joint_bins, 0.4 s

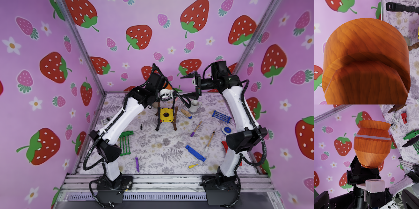R joints 10 107 126 -62 -64 76, 389 -86 417, 17 94 -29, -47 -18 -86, 93. L joints -39 104 121 -55 -26 74, 416 58 370, 82 -12 -56, -55 12 -83, 32. Camera -124 55 882, 64 0 -77, 0 -100 -1

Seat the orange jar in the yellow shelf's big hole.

128 128 127 128 129 128 254 126 125 120 133 133 143 0
